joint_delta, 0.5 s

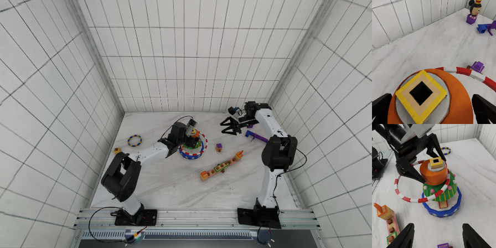R joints 6 122 115 -83 -64 -82, 408 -150 231, -1 90 -43, 99 -6 -13, 56. L joints -33 95 61 3 5 5, 398 22 179, 66 -54 -52, -65 -76 -2, 91. Camera -129 61 893, 65 0 -76, 0 -100 0

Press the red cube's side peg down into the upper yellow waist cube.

R536544556459666720499 L505450550399506500501
